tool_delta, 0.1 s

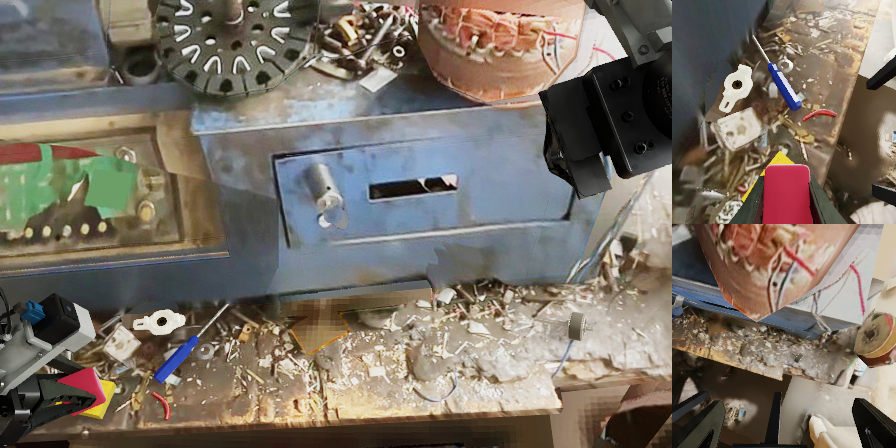R 169 396 350, -14 88 46, 94 -2 33, 92. L -285 674 301, 62 73 29, 44 -1 -90, 28. Camera 712, -5 81 58, 100 6 0

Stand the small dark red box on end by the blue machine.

R500500500 L553519511503472534495
